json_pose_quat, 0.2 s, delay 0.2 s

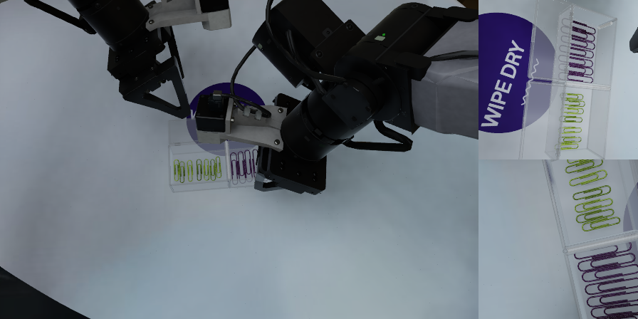R 224 -21 80, -8 41 -91, 97 -17 -16, 30. L 326 80 112, -33 -47 -82, -89 -14 44, 78. Camera 55 18 567, 36 -2 -93, -4 -100 0
{"right": {"position": [0.224, -0.021, 0.080], "rotation": [0.187, -0.759, -0.615, -0.100], "gripper": 0.030}, "left": {"position": [0.326, 0.080, 0.112], "rotation": [0.301, 0.755, -0.583, 0.015], "gripper": 0.078}}

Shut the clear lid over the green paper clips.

{"right": {"position": [0.232, -0.015, 0.074], "rotation": [0.188, -0.688, -0.681, -0.163]}, "left": {"position": [0.324, 0.071, 0.089], "rotation": [0.326, 0.723, -0.609, 0.023]}}
